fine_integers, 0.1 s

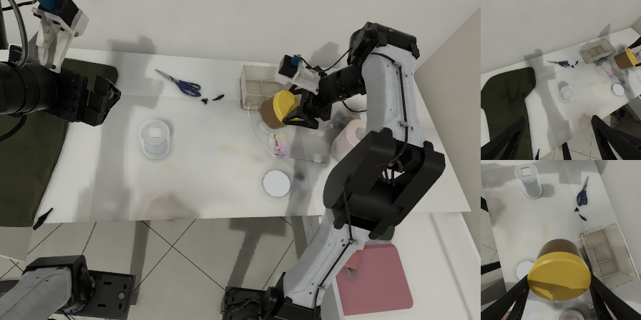R 422 -174 189, 12 51 -85, 99 -12 7, 81. L 290 198 301, 69 -22 -69, -25 -97 5, 93. Camera -5 -5 699, 46 -12 -88, 10 -98 18
42171,-17400,18857,-20468,-18485,-6473,8138,28954,19810,30102,27437,-3192,11565,9336

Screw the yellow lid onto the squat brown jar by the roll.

43249,-21254,16251,-20886,-20148,-4659,4118,27634,22521,30010,28850,-1203,9883,9456
